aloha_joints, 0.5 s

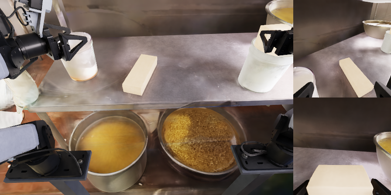R joints -34 61 18 40 -41 -4, 323 -391 212, 99 12 -5, 12 -99 0, 91. L joints 17 48 26 11 62 10, 277 242 245, 70 -71 -11, -71 -70 1, 91. Camera -210 40 471, 70 0 -71, -3 -100 -2
[0.295, 0.838, 0.453, 0.190, 1.080, 0.168, 0.99, -0.599, 1.068, 0.308, 0.700, -0.717, -0.066, 0.99]

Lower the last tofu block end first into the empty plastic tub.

[0.165, 0.853, 0.449, 0.171, 0.906, 0.165, 1.00, -0.690, 0.940, 0.281, 0.538, -0.790, -0.093, 1.00]
